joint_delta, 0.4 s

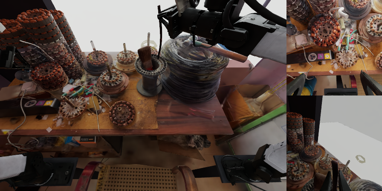R joints 42 98 96 -6 3 -14, 413 -45 392, 77 62 -14, 63 -74 24, 11. L joints 11 77 99 -84 6 12, 275 440 304, 48 0 -88, -3 -100 -2, 92. Camera -26 24 549, 59 -1 -81, -1 -100 1

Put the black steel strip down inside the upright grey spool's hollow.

R500486420581500505489
